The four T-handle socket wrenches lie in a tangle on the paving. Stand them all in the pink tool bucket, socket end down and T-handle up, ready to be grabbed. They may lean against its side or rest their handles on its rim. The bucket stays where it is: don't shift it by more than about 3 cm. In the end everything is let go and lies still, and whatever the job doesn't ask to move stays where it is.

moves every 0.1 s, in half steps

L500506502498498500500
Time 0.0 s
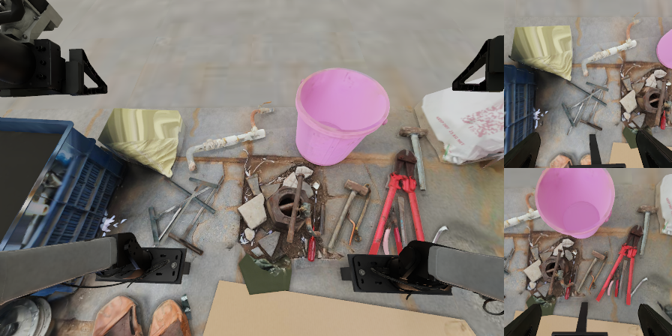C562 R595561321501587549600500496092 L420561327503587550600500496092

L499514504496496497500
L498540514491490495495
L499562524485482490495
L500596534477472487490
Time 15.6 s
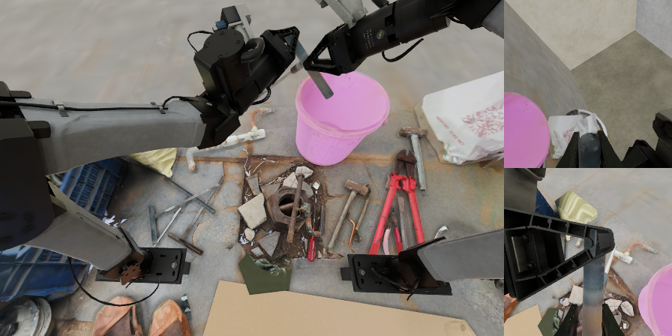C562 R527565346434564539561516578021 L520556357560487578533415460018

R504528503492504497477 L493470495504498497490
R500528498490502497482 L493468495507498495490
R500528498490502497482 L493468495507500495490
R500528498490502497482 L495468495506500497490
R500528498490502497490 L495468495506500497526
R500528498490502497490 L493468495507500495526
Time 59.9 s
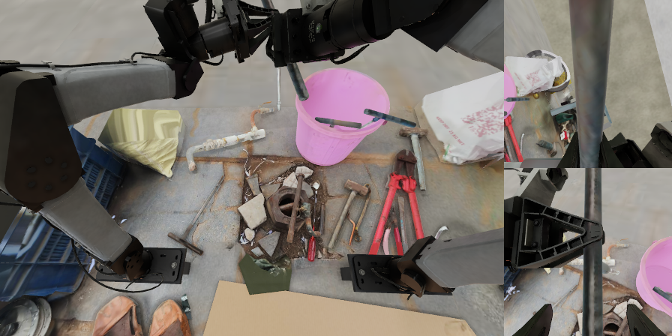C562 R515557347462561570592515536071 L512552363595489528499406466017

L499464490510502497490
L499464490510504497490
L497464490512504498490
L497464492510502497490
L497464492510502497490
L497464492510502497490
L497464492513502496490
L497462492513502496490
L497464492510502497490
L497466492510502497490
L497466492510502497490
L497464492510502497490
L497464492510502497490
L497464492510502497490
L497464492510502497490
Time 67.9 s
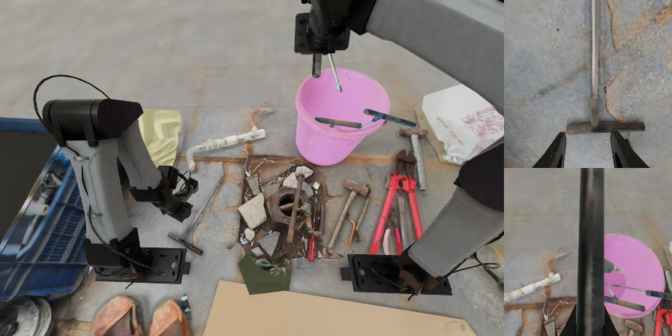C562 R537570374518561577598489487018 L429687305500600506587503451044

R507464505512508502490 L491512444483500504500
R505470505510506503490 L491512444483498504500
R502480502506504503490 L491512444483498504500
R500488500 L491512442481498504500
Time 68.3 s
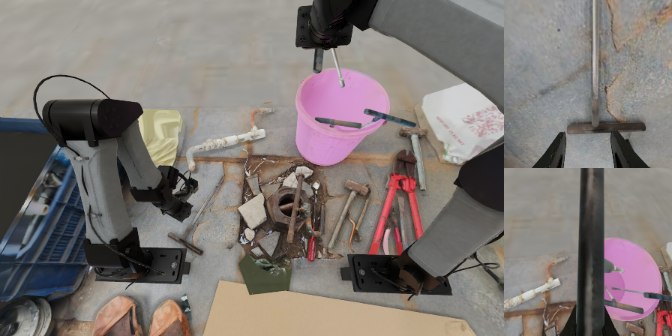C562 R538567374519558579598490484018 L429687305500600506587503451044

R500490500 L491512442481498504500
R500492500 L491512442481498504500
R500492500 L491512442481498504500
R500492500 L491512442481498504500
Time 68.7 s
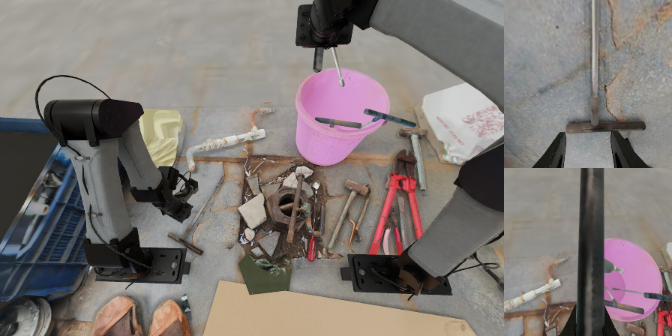C562 R538566375519558579598490483018 L429688303500600505587502451044

R500492500 L492510455486498502500
R500494500 L494506469492498503500
R500496500 L497502477494500501500
L499500478494500501500
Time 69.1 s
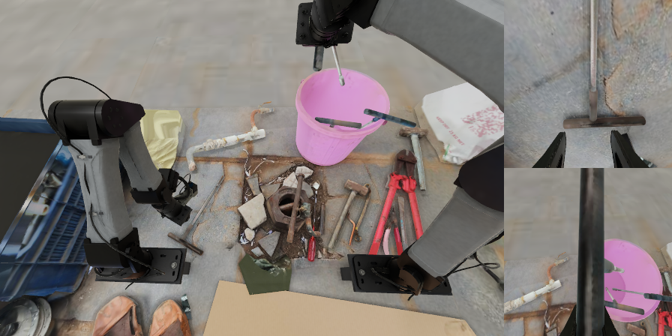C562 R538566375519558579598491483018 L428689301499600502587502451044

L501500480
L501500480
L501500480
L501500480
L501500480
L501500480
L500500484
L501500490
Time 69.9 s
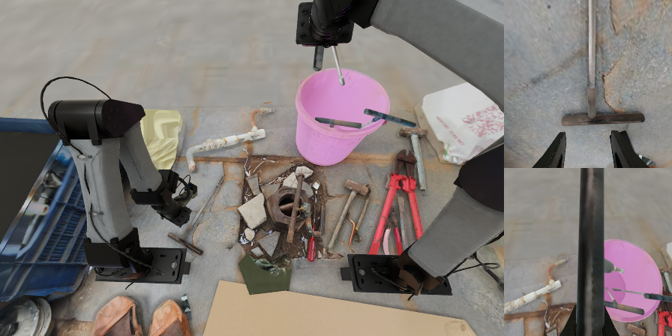C562 R538566375519558579598491483018 L428689300499600501587502451044

L501500492
L501502494
R500506502 L501508494
R501510506498502502490 L501514494
R505532521495506505490 L504534497496500501500
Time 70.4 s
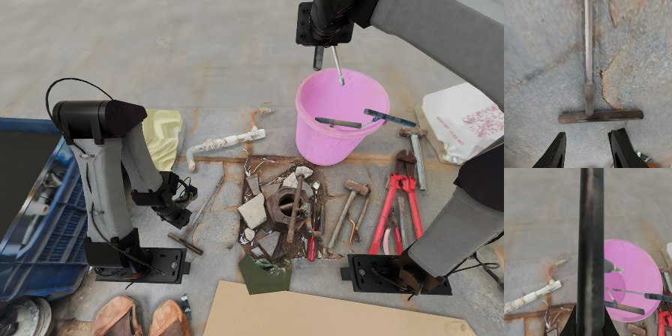C562 R538566375519558579598491482018 L428690297499600498587500451044

R509554538493508509490 L505552507496500503500
R517588557488514515490 L507566509496498503500
R517610571487516521490 L508572515499498504500
R520626579486518526490 L505566509
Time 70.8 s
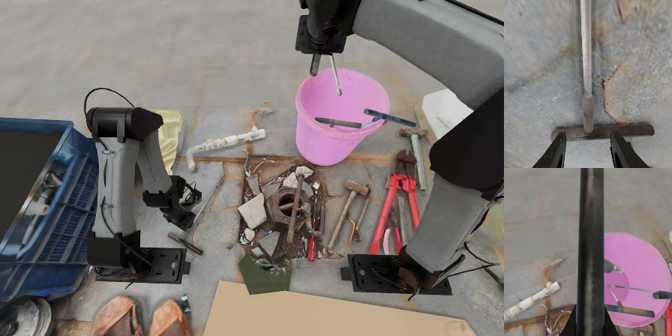C562 R542579384524563574596495474018 L428701297497600494587500451044

R520632579486518530490 L503560506500496502500
R524634576486518530490 L501550506
R525634574488518531490 L503546510
R524634566486514528490 L503538510
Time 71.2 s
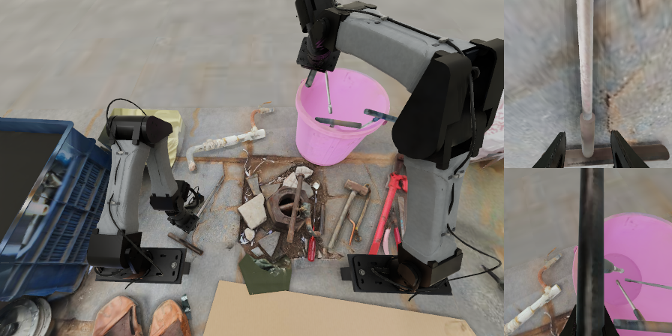C562 R549602397524572565592503462018 L428710296496600492587500452044

R523636557484512526490 L503532508
R513632540481502522490 L501526510
R504628529479496519490 L501522510
R492606517480488516490 L503516510
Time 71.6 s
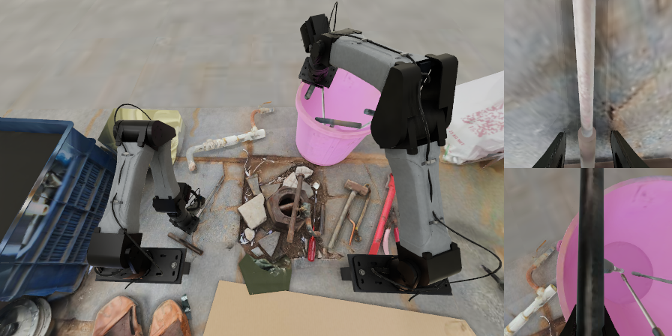C562 R553624404521580556590507457018 L428714296496600492588499452044

R483588508480484514490 L503512510
R480558501485484510490 L503508510
R482538498489484509490 L503508510
R486520498493488505490 L503508510
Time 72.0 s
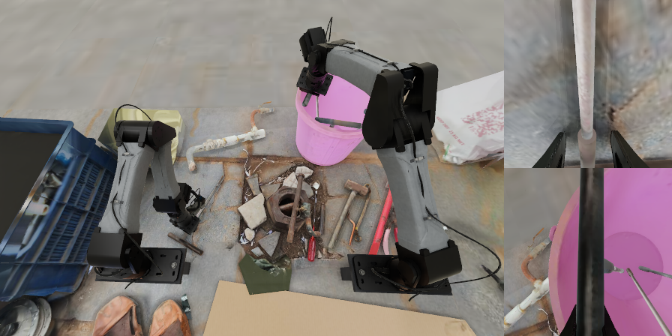C562 R552633404515585551591508460018 L428714296496600492588500452044

R490512499496490503490 L503508510
R494512499496492503490 L503508510
R496514497496494503490 L503508510
R496514497496494503490 L503508510
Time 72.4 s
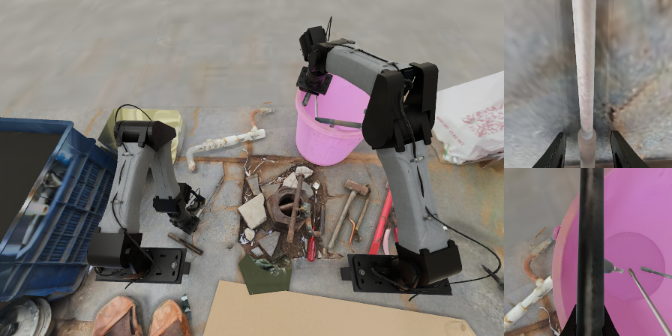C562 R551633404514585551592508461018 L428714296496600492588500452044

R497514496496494501490 L503508510
R497514496496494501490 L503508510
R497514496496494501490 L503508510
R497514496496494501490 L503508510
R497516496496494501490 L503508510
R497514496496496501490 L503508510
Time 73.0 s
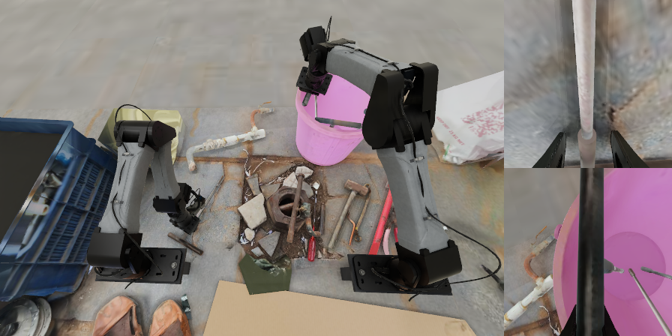C562 R551633404513585551592508463018 L428714296496600492588500452044

R499514496 L503508510
R501514496 L503508510
R501514496 L503508510
R501514496 L503508510
R501514496 L503508510
R501514496 L503508510
R501514496 L503508510
R501514496 L503508510
R501514496 L503508510
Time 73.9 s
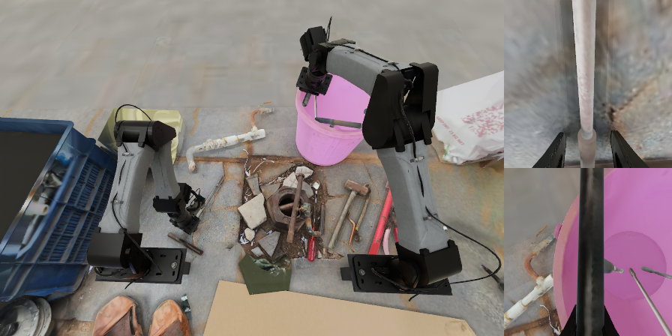C562 R551633404513585551593508463018 L428714296496600492588500452044

R501512496 L503508510
R499508496 L503508510
R500506498 L503508510
R500506498 L503508510
R500504498 L503508510
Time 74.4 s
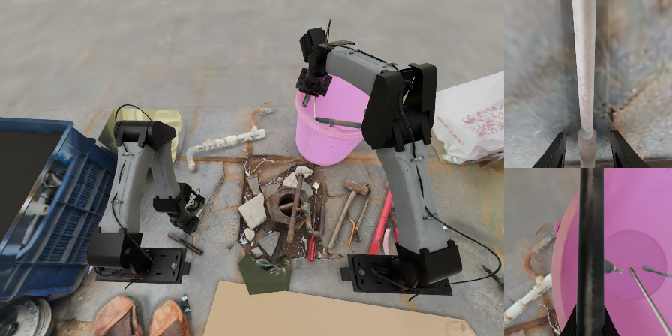C562 R551634404512586550593508463018 L428714296496600492588500452044

L503508510
L503508510
L503508510
R500504498 L503508510504498501460
R503508496 L503508510504498501460
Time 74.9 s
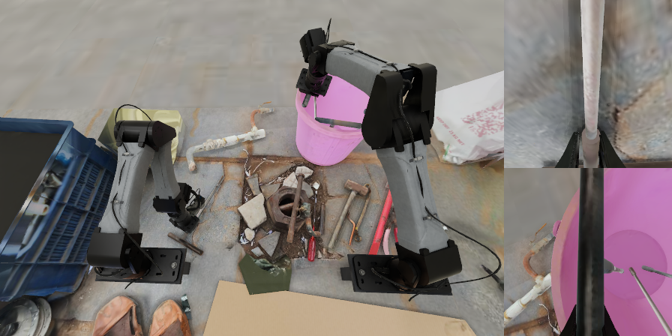C562 R551634404512586550593508463018 L427714296495600493588501452017

R505520493 L507506509504498499481
R510530487501500496490 L507506509504498499486
R512532483 L505506509504500499486
R512520485 L505506511504500499486
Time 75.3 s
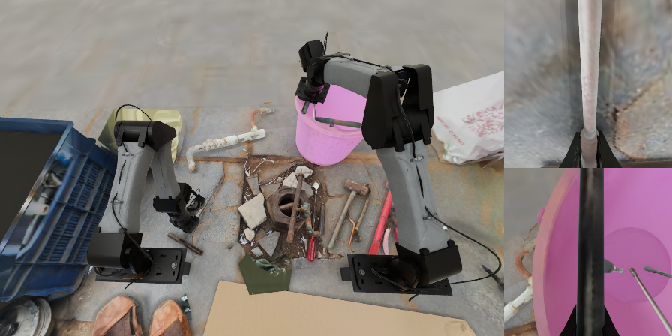C562 R551642404513585551593508464018 L427714296495600493588501452015

R512504487 L505504509
R510502485500502498490 L505502511
R508502485 L504490513
R508504487 L506480515
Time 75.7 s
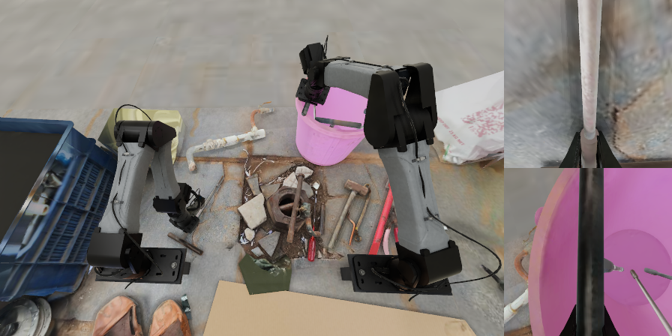C562 R552643403513584552593508464018 L427714296495600493588501452015

R508504489 L505458521
R508504489 L506434529
R508502489 L510412546507496495490
R508504489 L515402556509492493490
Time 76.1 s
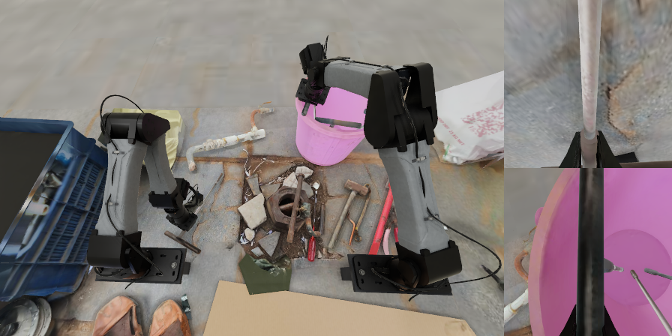C562 R552643403513584553593508464018 L428705297495599490588500452015

R508504489496502497515 L528394566506480485490
R508504489496502497516 L541390572505470478490
R508502489496502497513 L561384589502454468490
R508504489 L573380602501442460490
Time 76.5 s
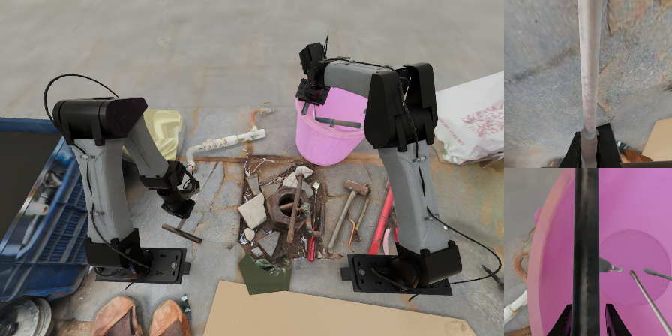C562 R552642403513584553593508464032 L432687302504598482593490465015

R506500489 L583372620502430454490
R506496487 L588364630502424450490
R504480484 L588356628499424447490
R505464480 L589350625495424447490
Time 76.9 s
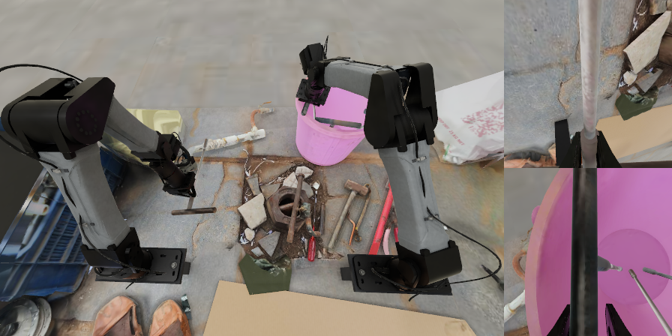C562 R552643403513584552593507464032 L441670315525595481596473495015

R501436478 L585344624493426447490
R497404479504500501500 L582336626493428445490
R483372476509498505500 L578330625491430444490
R468356470511496508500 L577322623489432444490
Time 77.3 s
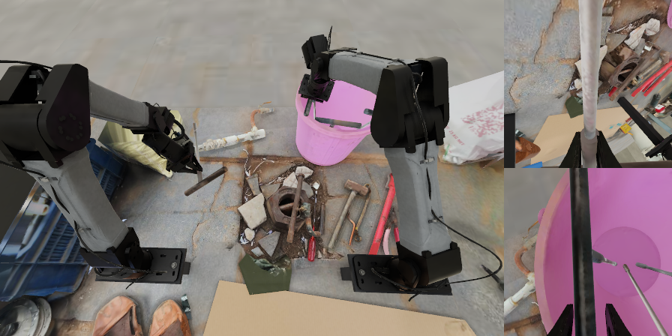C562 R553634400514585550593506464032 L452648332552584487582455534015

R445354459512490514509 L571316620489436446490
R422362447512486518509 L567310618487438446490
R396370432511478524512 L562302615485442446490
R383374424512476530509 L558296610483444445490
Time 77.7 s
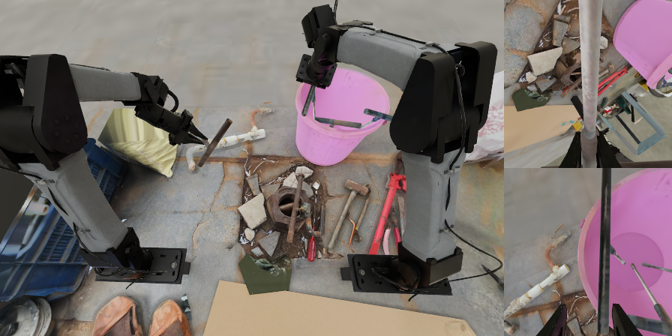C562 R543613394504582557595515472046 L460627349569572497558446561015

R381372420514474534512 L553292608483448445490
R381370420515474536508 L549290601479450445490
R382370418517472537512 L544286595477454445490
R382372416517470537509 L541290588473458444490
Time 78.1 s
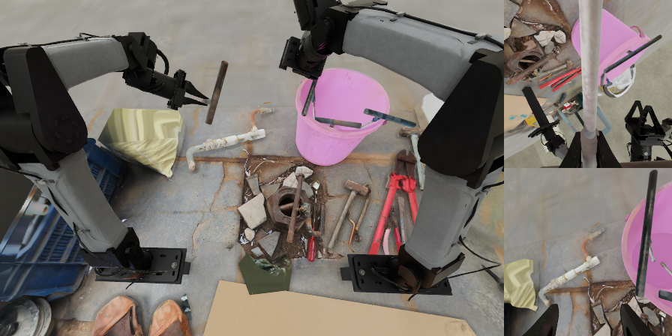C562 R526593384484574565594532488061 L465601366581558512529444578015

R384376412517468537510 L538300578469464446490
R387378409517468537506 L535316569465470447490
R389378405517466537506 L532350551466478451490
R392378403517466537500 L528376536469484458490
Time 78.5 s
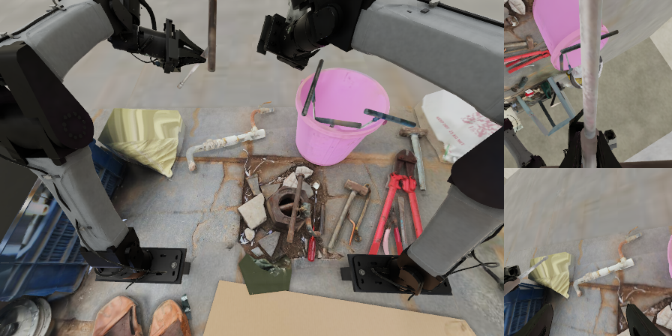C562 R508573373461560570588547508071 L468578379587544522503451587015

R398384404517466537500 L522404519476492467490
R404392405516466534500 L517422510485498474490
R421414413511470528500 L514440500493502479490
R435430423507474523500 L515452494498504484490
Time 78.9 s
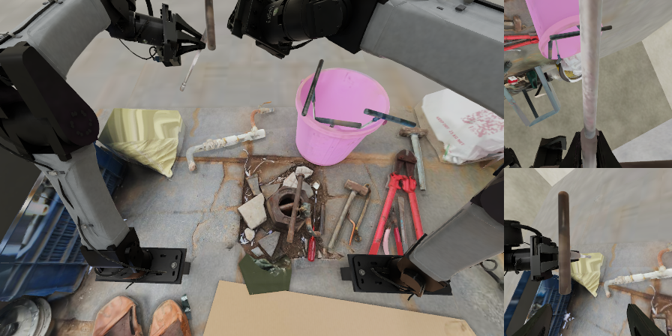C562 R494557362443544569577558527071 L468573382589540523494460591015

R455452440504480517500 L513456492502506486490
R470464452502484512500 L513456494506506487490
R483476461501490510500 L513456494508508487490
R490482468499492508500 L513456492508508487490
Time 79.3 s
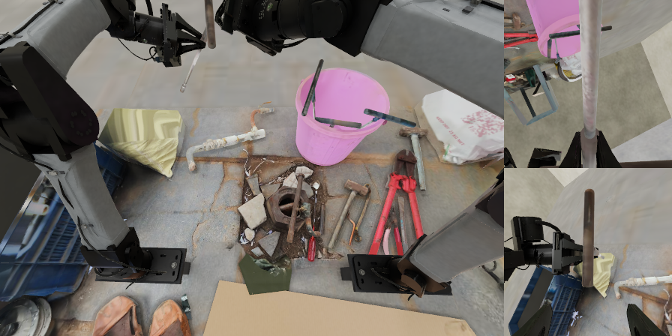C562 R490553359437540567573561532071 L468572382589540524493461592015

R492486469497492506500 L513458492508508487490
R492486469497492506500 L513458492508508487490
R494486471497494506500 L511458489508508487490
R494486471497494506500 L511460489508508489490
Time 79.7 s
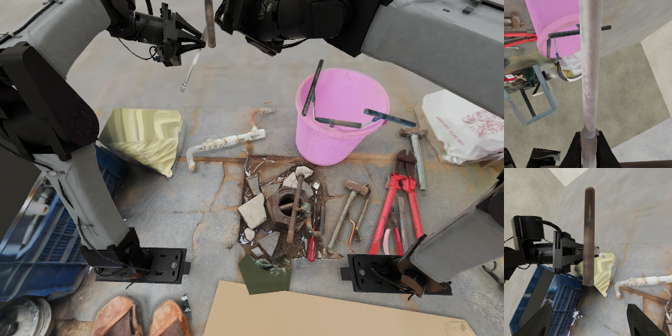C562 R490553359437540567572561532071 L468572383589539524493461592015

R494486471497494506500 L513460490506508489490
R494486471497494506500 L513460490508508489490
R494486471497494506500 L511460489508508489490
R494486471497494504500 L511460489508508489490
R495486475499494504500 L511460489506508489490
R496492483 L511460489506508489490
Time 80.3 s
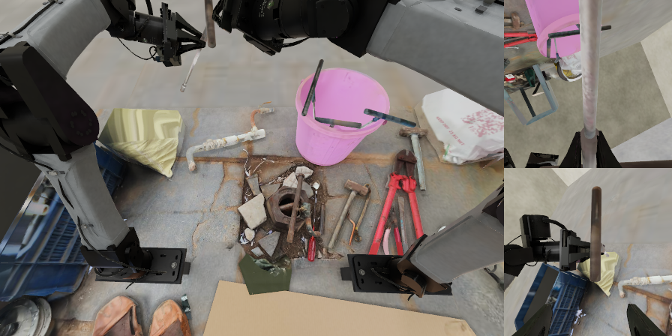C562 R489551357435538566571562533071 L468572382589539524493461592015

R497500490 L511458489508508489490
R497504492 L511458491508508489490
R497504492 L511458491508508489490
R497504492 L513458492508508489490
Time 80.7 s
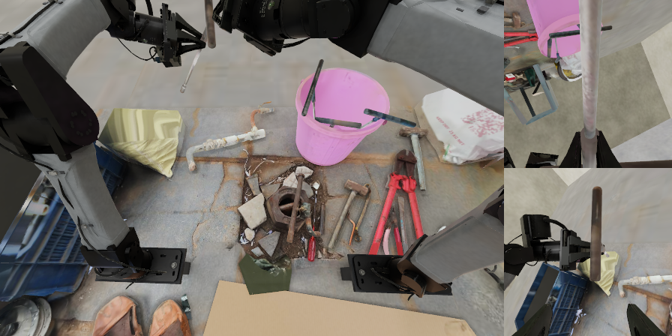C562 R489551356435539566571562533071 L468572382589539523493462592015

R497502492 L513458492509508489490
R497500492 L511458491508508489490
R497498492 L511458491508508489490
R499496494 L511458491509508489490
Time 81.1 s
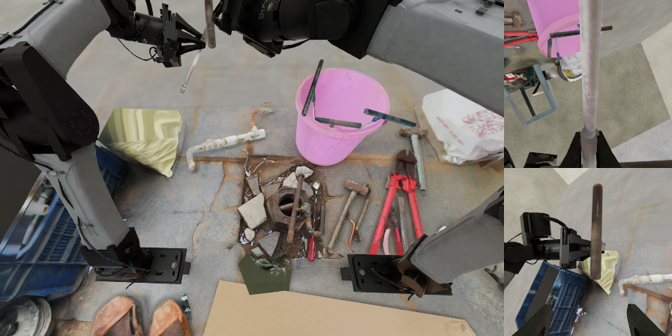C562 R489551356435539565571563533071 L468572382589540523493462592015

R501496496 L513458492510508487490
R501498496 L511458491510508487490
L511458489508508489490
L512460487506508489490
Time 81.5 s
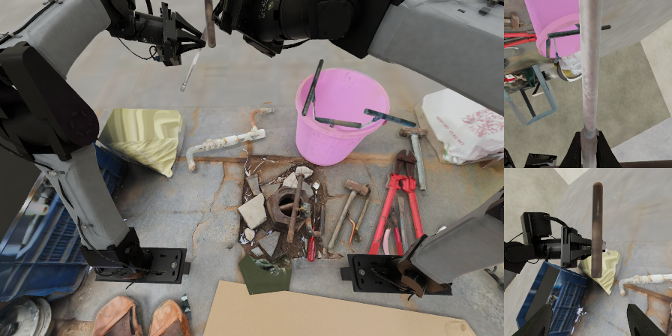C562 R489551356434539565570563534071 L468572383589539524493461592015

L512460487506508489490
L513460490508508489490
L513460490508508489490
R496502503 L511460489506508489490
R493506509498500502500 L511460489506508489490
R479520523497500504500 L511460489508508489490
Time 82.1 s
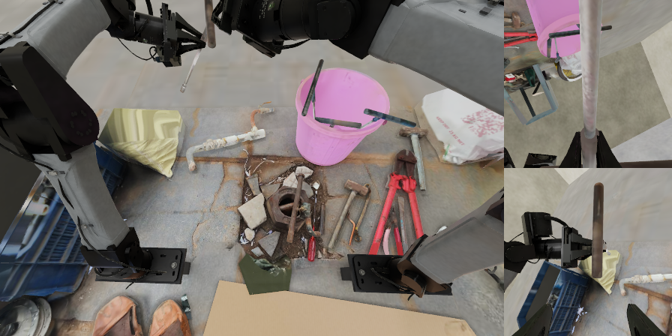C562 R489551355434538565570563534072 L468572382589539524493461592015

R465532540497498508500 L511458491508508489490
R448552556495498505500 L511458491508508489490
R439570567490498503500 L511458491508508489490
R441560569492500503500 L511458491508508489490
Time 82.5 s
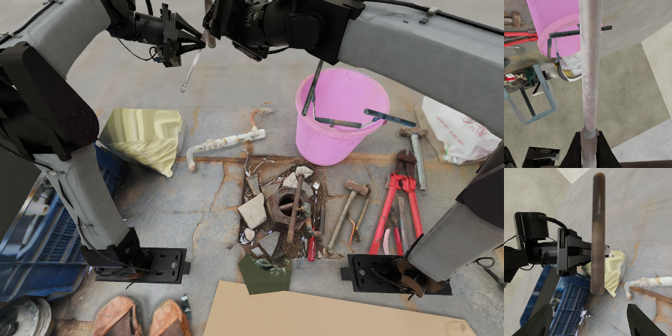C562 R483556361432537563567566534072 L468572382589539523493462592015

R443538563 L513458492509508489490
R455520553 L513458492509508489490
R460516545 L511458491509508489490
R470516532 L511458491509508489490
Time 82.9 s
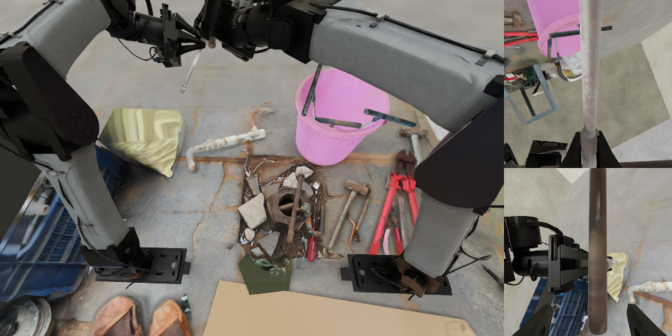C562 R476560368432537563566568533072 L468572382589539523493462592015

R477516525 L511458491509508489490
R483516520 L511458491509508489490
R486514518 L513458492509508489490
R488516517 L511460493509508489490
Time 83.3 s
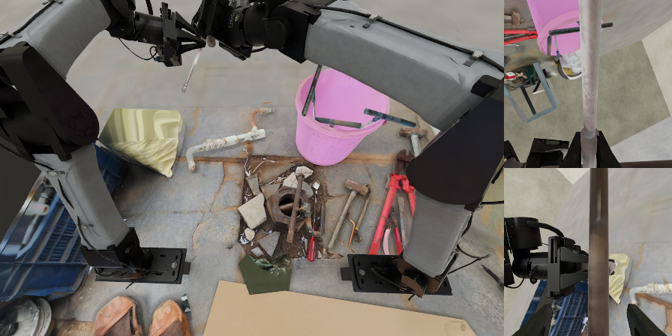C562 R475560369431536563566568533072 L469571382590538523493461592015

R488518517 L509464495507506491490
R488518517 L507470495507504493490
R488518517 L507474495505504495490
R488518517 L505476495505504495490
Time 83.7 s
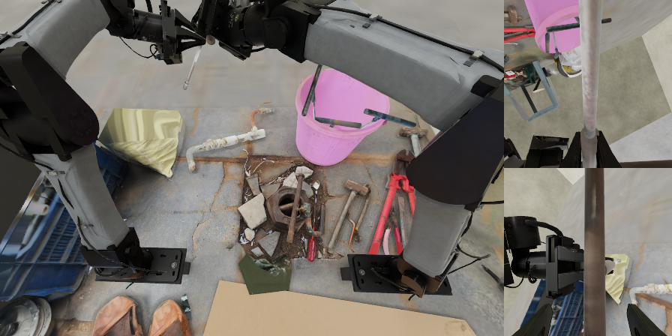C562 R475560369431536563566568533072 L469570382590536522493460591015

R488518517 L505476495503504494490
R488518517 L505478495503502494490
R492518513 L505478495503502496490
R494512511 L505480495
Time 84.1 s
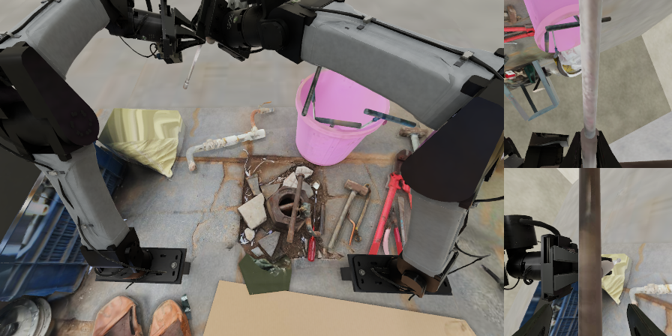C562 R474561370431536563566568533072 L469569382591536523493459591015

R495510509 L505482493
R497510508 L505480495
R497510506 L505482495
R499506504 L505480495
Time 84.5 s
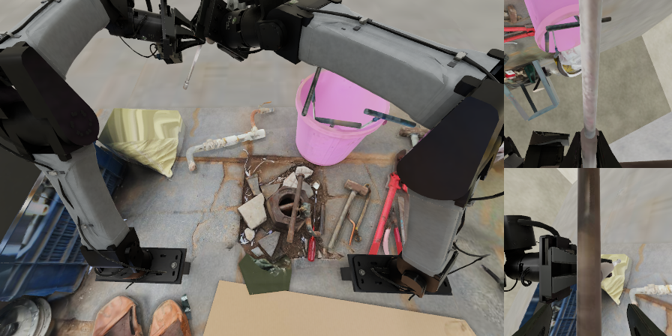C562 R473562371431537563566568533072 L469569382591536522493460591015

R499504504 L505480495
R499504504 L505480495
R499504504 L505480495
R499504504 L505480495
R499504504 L505482495
R499504504 L505482495
R499504504 L505482495
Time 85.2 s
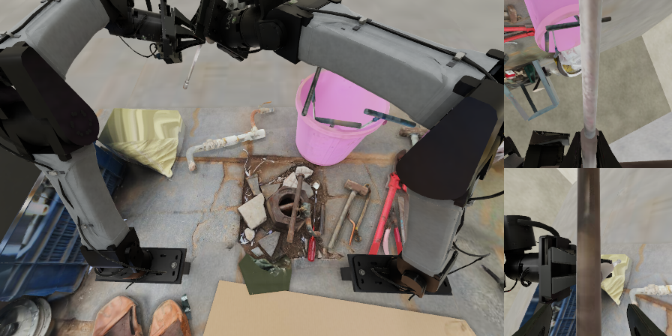C562 R473562371431536563566568533072 L469569382591536522493460591015

R500504502 L505482495
R500504502 L505482495
L505484495
L503488494
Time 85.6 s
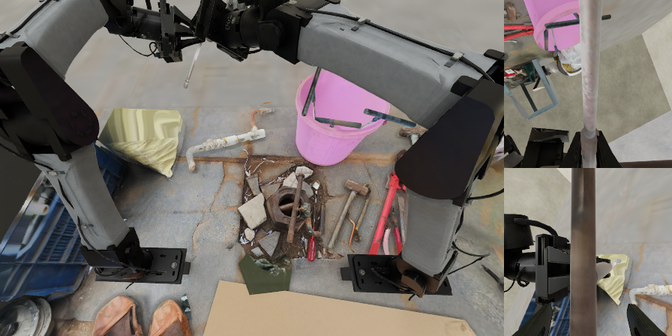C562 R473562371431537563566568533072 L469568382591535522493459591015

L503492496
L503492496
L503492496
R500500500500500500460 L503492496
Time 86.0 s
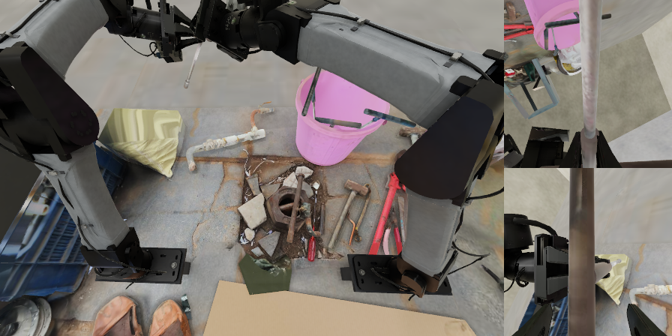C562 R473562371431537563566568533062 L469568382591535522493460591015

R500500500500500500460 L503492496
R500500500500500500460 L503492496
R500500500500500500467 L503492496
R504504501500502498479 L501492496
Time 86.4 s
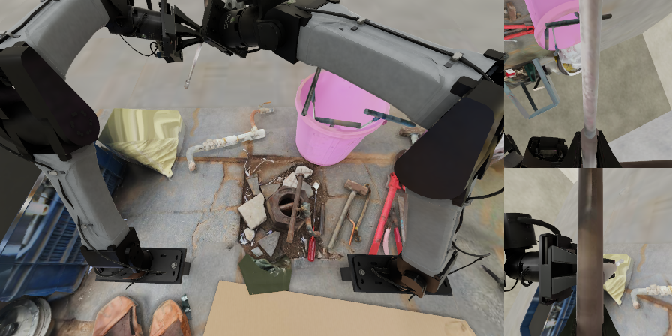C562 R472562371431536562565568533018 L470568382591535522493460591015

R506506503500502498483 L500492498
R506508503500502498483 L500492498
R506506503500502498483 L500492498
R506508503 L500492498502502498530
R506508503 L500492498502502498530
R506506503 L498496498502500500520
